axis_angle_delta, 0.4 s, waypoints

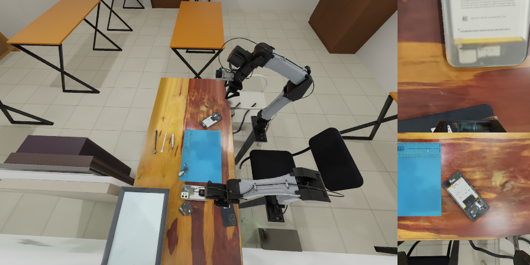R 273 -277 307, 43 -1 -90, -1 -100 0, 92. L 302 235 47, 15 0 -99, -5 -100 -1, 38. Camera 399 325 881, 2 -50 -87, -100 -5 0

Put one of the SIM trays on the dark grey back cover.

right position: 0.0 0.0 0.0
left position: -5.6 6.7 -2.4; rotation: -0.16 -0.64 -0.75 4.7; gripper: 3.3
